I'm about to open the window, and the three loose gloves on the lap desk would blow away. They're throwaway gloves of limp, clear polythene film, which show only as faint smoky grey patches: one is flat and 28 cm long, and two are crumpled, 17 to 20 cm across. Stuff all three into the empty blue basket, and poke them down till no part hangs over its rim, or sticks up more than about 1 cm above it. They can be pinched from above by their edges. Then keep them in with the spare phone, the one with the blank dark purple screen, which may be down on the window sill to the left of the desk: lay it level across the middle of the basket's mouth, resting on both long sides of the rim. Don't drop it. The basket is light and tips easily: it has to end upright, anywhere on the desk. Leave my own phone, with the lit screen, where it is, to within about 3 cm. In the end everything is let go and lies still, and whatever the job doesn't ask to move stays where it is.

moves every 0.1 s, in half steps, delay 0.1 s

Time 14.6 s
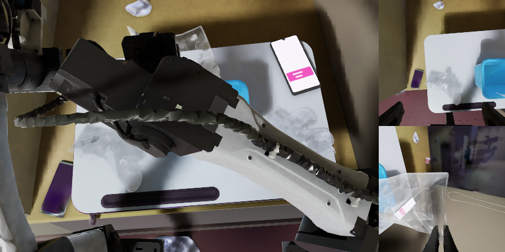C568 R475619329502551586499414551008 L427643332504587549600497497093

hold
hold
hold
hold
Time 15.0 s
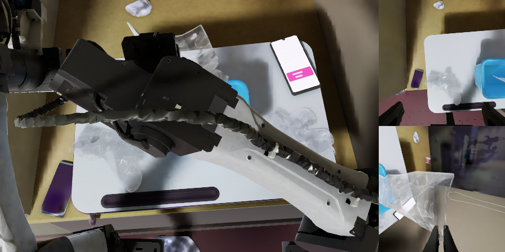C568 R475619329503551586499414551008 L427643332504587549600497497093

hold
hold
hold
hold
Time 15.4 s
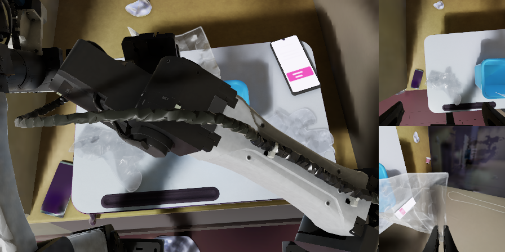C568 R475619329503551586498414551008 L427643332504587549600497497093

hold
hold
hold
hold
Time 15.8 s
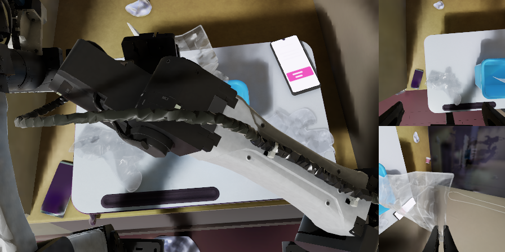C568 R475619329503551586499414551008 L427643332504587549600497497093

hold
hold
hold
hold
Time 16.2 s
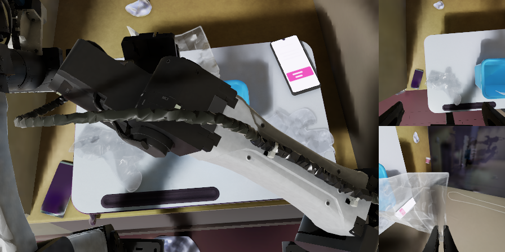C568 R475619329503551586499414551008 L427643332504587549600497497093

hold
hold
hold
hold
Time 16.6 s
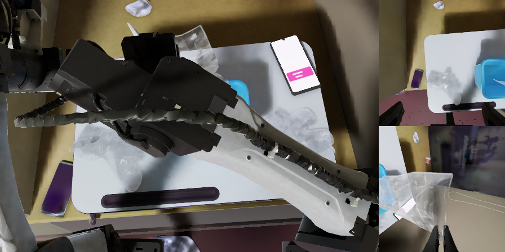C568 R475619329503551586499414551008 L427643332504587549600497497093

hold
hold
hold
hold
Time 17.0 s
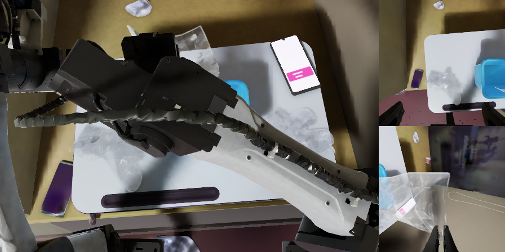C568 R475619329503551586499414551008 L427643332504587549600497497093

hold
hold
hold
hold
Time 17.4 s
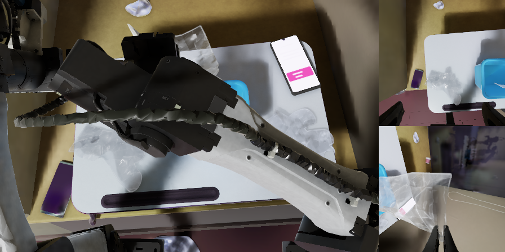C568 R475619329503551586499414551008 L427643332504587549600497497093

hold
hold
hold
hold
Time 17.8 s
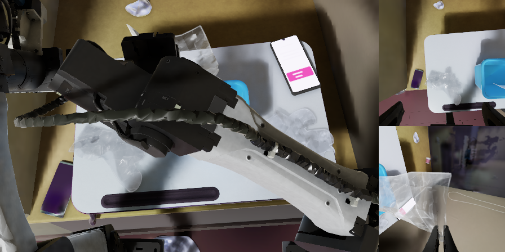C568 R474619329502551586499414551008 L427643332504587549600497497093

hold
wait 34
R502528510486500499493
R505558520472498499493
R505558520470498499493
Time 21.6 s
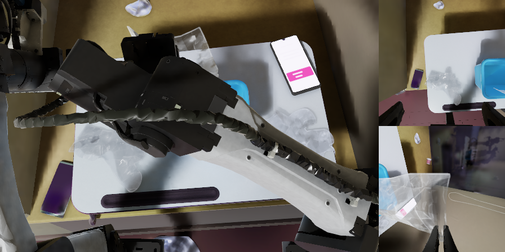C568 R474620329501553585499415553008 L427643332504587549600497497093

R507578518464500496493
R502594510456498496493
R498586506462498494493
R500598498458500494493
